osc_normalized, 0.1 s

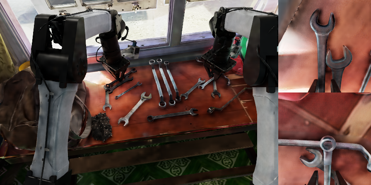R 476 -211 19, 6 -5 -100, -75 -67 -1, 24. L 454 153 20, 0 -6 -100, -66 -75 4, 20. Camera -80 0 553, 65 9 -75, 9 -100 -5

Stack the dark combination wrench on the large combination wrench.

[0.000, 0.000, 0.000, 0.000, 0.000, 0.000, 0.47, -0.009, -0.001, -0.001, 0.001, 0.011, 0.005, 0.56]
